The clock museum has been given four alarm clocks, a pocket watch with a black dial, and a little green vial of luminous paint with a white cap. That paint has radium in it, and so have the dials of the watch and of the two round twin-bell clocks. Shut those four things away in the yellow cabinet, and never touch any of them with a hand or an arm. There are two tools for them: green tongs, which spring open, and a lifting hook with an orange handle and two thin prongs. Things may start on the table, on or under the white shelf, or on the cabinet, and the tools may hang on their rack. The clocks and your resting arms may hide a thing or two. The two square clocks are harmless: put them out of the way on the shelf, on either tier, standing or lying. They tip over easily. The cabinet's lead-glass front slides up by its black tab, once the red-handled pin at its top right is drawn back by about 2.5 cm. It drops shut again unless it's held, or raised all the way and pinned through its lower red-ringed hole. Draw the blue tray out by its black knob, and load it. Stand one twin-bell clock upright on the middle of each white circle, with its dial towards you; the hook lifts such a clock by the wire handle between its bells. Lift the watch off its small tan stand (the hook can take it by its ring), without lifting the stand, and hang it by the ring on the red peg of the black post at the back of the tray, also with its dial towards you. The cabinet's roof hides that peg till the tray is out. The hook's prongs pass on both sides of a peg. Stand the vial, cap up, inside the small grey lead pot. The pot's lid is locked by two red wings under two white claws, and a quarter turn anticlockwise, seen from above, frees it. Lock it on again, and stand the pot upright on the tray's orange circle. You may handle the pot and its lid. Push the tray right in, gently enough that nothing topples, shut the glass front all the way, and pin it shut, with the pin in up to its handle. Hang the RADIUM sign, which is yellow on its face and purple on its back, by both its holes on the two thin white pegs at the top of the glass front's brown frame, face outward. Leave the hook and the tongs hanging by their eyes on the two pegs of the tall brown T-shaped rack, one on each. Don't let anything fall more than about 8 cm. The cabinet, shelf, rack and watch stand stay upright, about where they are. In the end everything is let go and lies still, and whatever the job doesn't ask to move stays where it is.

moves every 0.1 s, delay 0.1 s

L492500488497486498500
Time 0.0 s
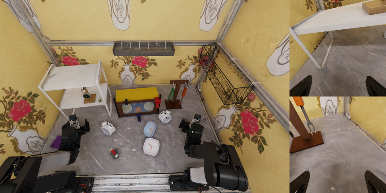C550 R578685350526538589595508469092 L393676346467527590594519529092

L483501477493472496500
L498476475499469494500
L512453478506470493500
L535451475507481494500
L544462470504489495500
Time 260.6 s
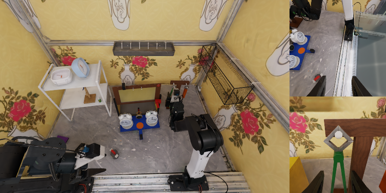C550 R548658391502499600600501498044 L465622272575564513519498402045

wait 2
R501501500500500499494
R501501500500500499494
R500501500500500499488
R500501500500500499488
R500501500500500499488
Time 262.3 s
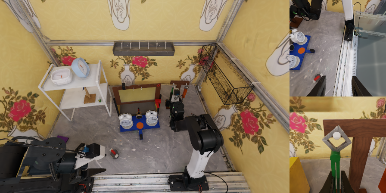C550 R548658391503499600600501497011 L465622272575564513519498402045

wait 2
R500501497499500499500
R501502493497500499500
R501499493497500499500
R501496492
R500499494
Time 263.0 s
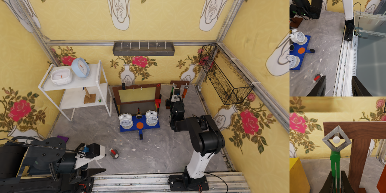C550 R548657391503499600600501497011 L465622272575564513519498402045

R500505495
R500504498500500500500
R499501500
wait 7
R500500495
R500499491
R500499489
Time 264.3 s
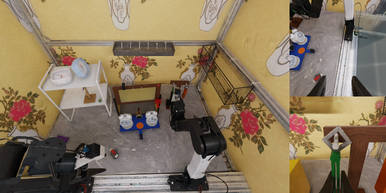C550 R548656390503500600600501497011 L465622272575564513519498402045

R499497487
R499493489
R499493490
R498495493
R498497494
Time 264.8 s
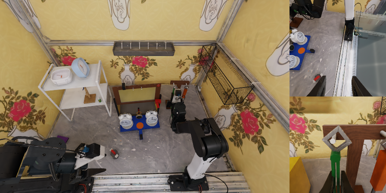C550 R549656387504500600600501496011 L465622272575564513519498402045

R497497497
R497496500
R497496500
R497496499
R497496499
R497496499
R497496499
R497496499
R497496500
R498497500
R499497500
R499497500
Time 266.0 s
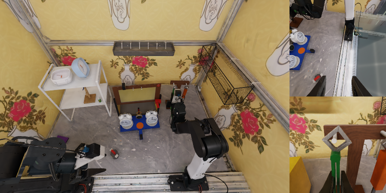C550 R549656387504500600600501496011 L465622272575564513519498402045

R499497500
R499497500
R499497500
R499497500
R499498500
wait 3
R500500496
R499500491
R499500489
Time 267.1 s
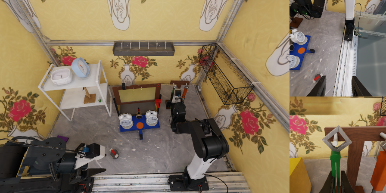C550 R548655387503499600600501497011 L465622272575564513519498402045

R500502487
R500503490
R500505491
R501506494
R502507495
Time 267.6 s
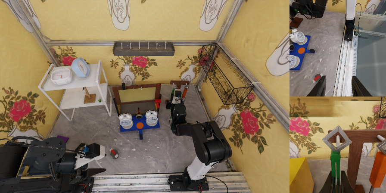C550 R548653384503498600600501497011 L465622272575564513519498402045

R502507498
R502507500
R502507500
R502507500
R502507500
R502507500
R502507500
R502506500
R502506500
R501506500
R501506500
R501506500
R501506500
R501506500
R501506500
R501507486499500497500
R501507472499500494500
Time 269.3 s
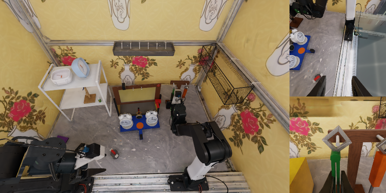C550 R548653384503499600600501497011 L465622272575564513519498402045

R488529452488487486500
R473538440479473480500
R468533434476464476500
R469531433475461473500
R475523434478461472500
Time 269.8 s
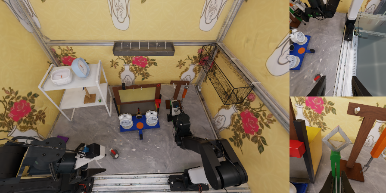C550 R543663364485518597597484518011 L465622272575564513519498402045

R476518434479461471500
R478519433479462470500
R479516432480463470500
R478511434482462470500
R476510433483462471500
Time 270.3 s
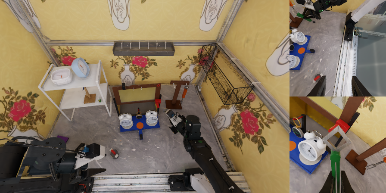C550 R537662343459543581571459558011 L465622272575564513519498402045

R480519441481464469500
R484527446481467466500
R485533451481467466500
R486535456482468465500
R486537458482468466500
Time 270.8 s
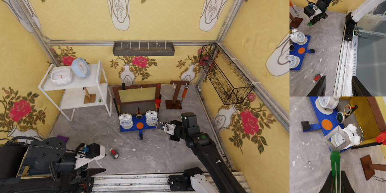C550 R529666327454572552522453586011 L465622272575564513519498402045

R486536461483468466500
R488536462483468466500
R490533464483468467500
R490531466484468468500
R490530467484469468500
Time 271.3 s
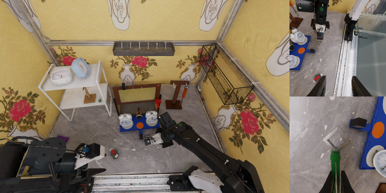C550 R519682314475596515467477591011 L465622272575564513519498402045

R489530468484472471500
R490529470485475474500
R498530478490484483500
R505530485494491491500
R511521489496497495500
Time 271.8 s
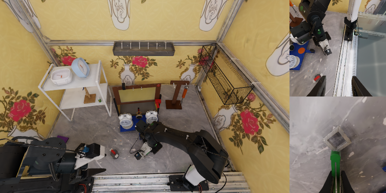C550 R511697306502600497435503576011 L465622272575564513519498402045

R512515490496498496500
R510507491495499496500
R511507489495499495500
R509503491496500497540
R506499494497501498540
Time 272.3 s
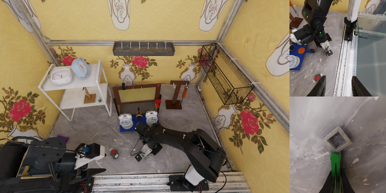C550 R512700306503600498434503575019 L465622272575564513519498402045

R505498494497501498523
R507498492496501497500
R508498492496500497500
R508498491495500497500
R508498491495500497500
R508498491495500497500
R508498491495501497500
R508498491495501497500
R508498491495501497500
R508498491495500497500
R508498491495500497500
R508498491495500497500
R508498491495501497500
R517482483492501493500
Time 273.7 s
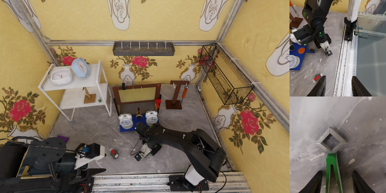C550 R511700307501600500434501575050 L465622272575564513519498402045

R525466476489501490500
R525451484492514495500 L513502514502493496500
R525444492496527501500 L526504528505487491500
R538456492496538501500 L538522536504483492500
R548471487494543498500 L543535539503481493500
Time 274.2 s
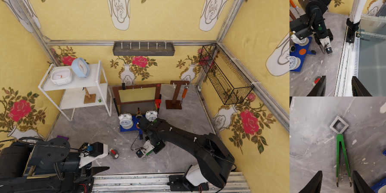C550 R516687307502600497446504584050 L468625275576563517523499403045

R553481484492545497500 L547544540502481493500
R553485483492546497500 L548546540502481493500
R548481488494546499500 L548544541502481492505
R544477492496546501500 L548543541502481491505
R542477493496546502500 L546543540502481491505
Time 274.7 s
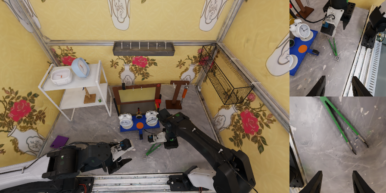C550 R535678308499600496501504600050 L485651287568566532542500409047

R541477495497546503500 L545545540502481491500
R539476496498546503500 L545544539501481493500
R539477496498546503500 L545542538501482493500
R538479497497545503500 L539539533501484495500
R538481498495545504500 L533535529502486497500
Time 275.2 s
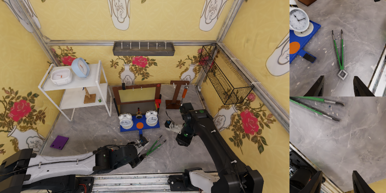C550 R553670310495600500559503581050 L500677299558569543559501419050

R536482499496542504500 L526519523502489496500
R534482501497539504500 L520510519502492496500
R523486500498529503500 L511500514502494496500
R515489499499520503500 L507496511502495497500
R504493496498511503500 L503498506501498499500
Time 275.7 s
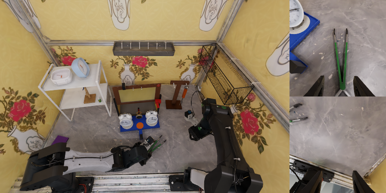C550 R569664313494600503591504541050 L507687304555569548566501425050

R500496495498506503500 L501501502500500500500
R498496497500502501500 L500502502
R499496498501500500500 L500502502
R499496498 L500502502
R499496498 L500502503
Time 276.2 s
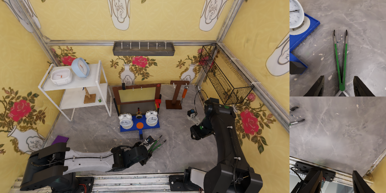C550 R570663313494600503593504536050 L508686304555568548566500425050

R498496498 L500502503
R499496498 L500502502
R499496498 L500502502
R499496498 L500502502
R499496498 L500502502
R499496499 L500502502
R499496498 L500502502
R499498498 L500502501
R498499498
R498499498
R498499498
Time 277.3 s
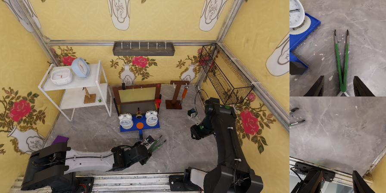C550 R570662314495600504593503536050 L507687305555568548566500425050

R498499498
R499499498
R499499498
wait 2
L510502504500499498500
L520505508500499496500
L526511512500498496500
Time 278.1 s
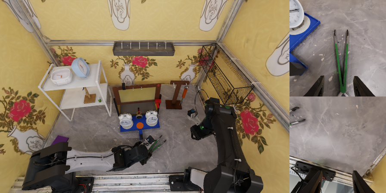C550 R570662313495600504593504536050 L509688305555568548566500425050

L527513515500498496500
L523513515500499497500
L519513513500500498500
L514510511
L511509509500501500500
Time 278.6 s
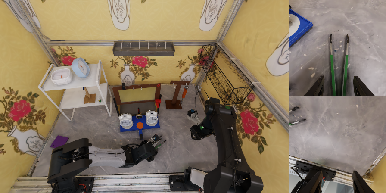C550 R570662313495600504593504536050 L517696310554568549567500426050

L507504505
L505500503
L501499500
L499500499
hold
